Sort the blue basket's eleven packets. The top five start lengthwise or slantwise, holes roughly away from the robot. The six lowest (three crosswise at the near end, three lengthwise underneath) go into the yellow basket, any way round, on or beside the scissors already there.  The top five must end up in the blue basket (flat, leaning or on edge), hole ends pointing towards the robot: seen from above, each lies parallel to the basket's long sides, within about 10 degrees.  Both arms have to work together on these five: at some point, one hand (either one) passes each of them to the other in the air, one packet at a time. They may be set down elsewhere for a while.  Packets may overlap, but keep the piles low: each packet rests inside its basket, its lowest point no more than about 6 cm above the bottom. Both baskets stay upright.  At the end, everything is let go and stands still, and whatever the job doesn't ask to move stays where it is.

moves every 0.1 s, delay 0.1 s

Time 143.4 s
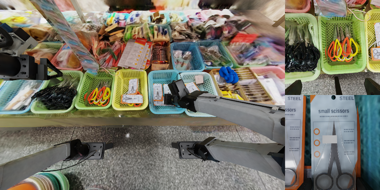C562 R546635311499589545600503497064 L409564305501588547600499500092

R495474503509500504500
R494464504513500505500
R494460504515501505500
R496462504514501505500
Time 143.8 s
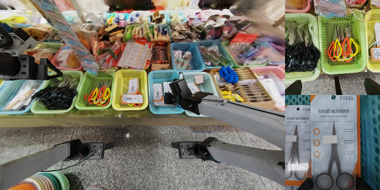C562 R544627311493584553600509499064 L409564305501588547600499500092

R500474503510502503500
R502484503506502501500
R503492502504501499500
R502494502503501499500
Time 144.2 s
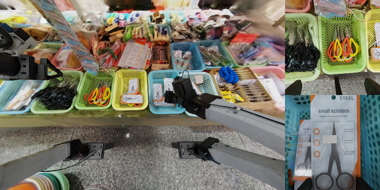C562 R543622312491581558599512498064 L409564305501588547600499500092

R502494502503501499500
R502493502503501499500
R502493502503501499500
R502495502
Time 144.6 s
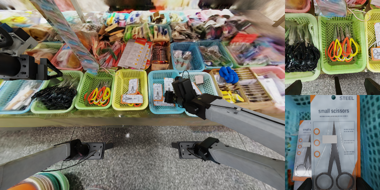C562 R543621312492580560599511498064 L409564305501588547600499500092

R501497501
hold
hold
hold
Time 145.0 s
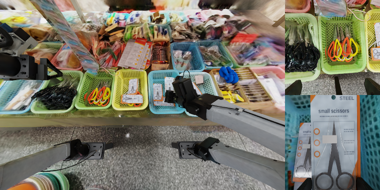C562 R544620312493579561599511498064 L409564305501588547600499500092

hold
R491494502499499500500
R483487503497499499500
R469475510496499499500
R458464518497500499500
R454469520498501500500
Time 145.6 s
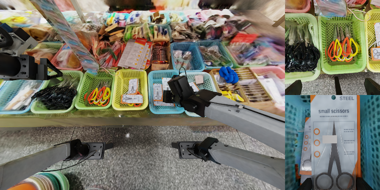C562 R536615311494584554600506501064 L409564305501588547600499500092

R455477519499502500500
R458484517498502500500
R470489513
R469492514500503501500
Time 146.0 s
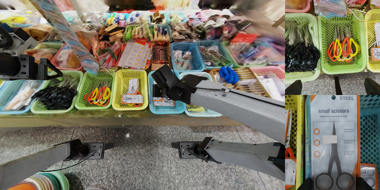C562 R523609315494586551600505502064 L409564305501588547600499500092

R464496514499503500500
R456498516
R467500513
R468500513500502500500
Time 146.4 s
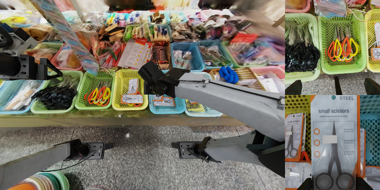C562 R511609317495586550600504502064 L409564305501588547600499500092

R465500513499502499500
R455502515
R466503512499502500500
R470511511498502500500
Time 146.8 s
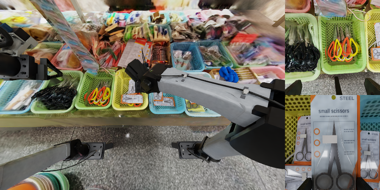C562 R499609319496588548600503503064 L409564305501588547600499500092

R470518512498502499500
R464526513497501499500
R473523508497501498500
R478524507497501498500
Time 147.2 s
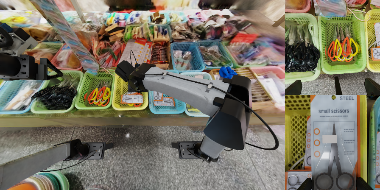C562 R491615322498589545600501503064 L409564305501588547600499500092

R480522508497501499500
R480524508
R484524505497501499500
R486521504
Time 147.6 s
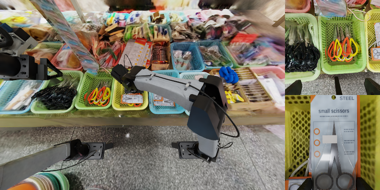C562 R486621323500590543600499502064 L409564305501588547600499500092

R486517505
R487515505498500500500
R488515505
R489514504
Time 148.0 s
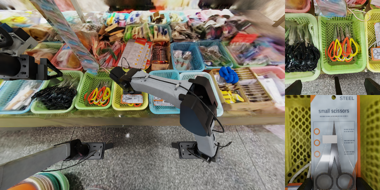C562 R483625324501590543600498502064 L409564305501588547600499500092

R492515502
R492515502
R493513502
R494514502
